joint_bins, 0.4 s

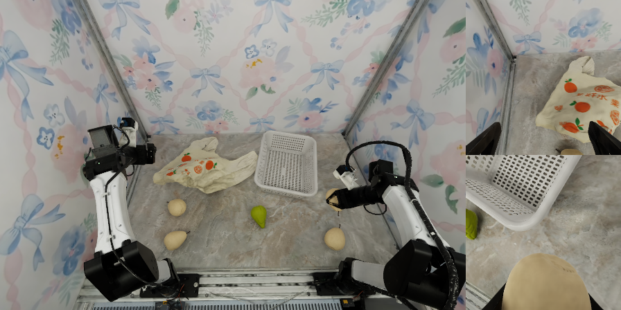R joints -19 73 58 -63 -28 -31, 254 -307 145, 32 38 -87, 31 -91 -29, 55. L joints 24 79 84 -44 19 17, 378 408 309, 80 -1 -60, -3 -100 -2, 91. Camera -114 80 865, 64 0 -77, -1 -100 -1

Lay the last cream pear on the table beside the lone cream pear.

130 144 81 194 129 134 137 128 128 128 128 128 128 255
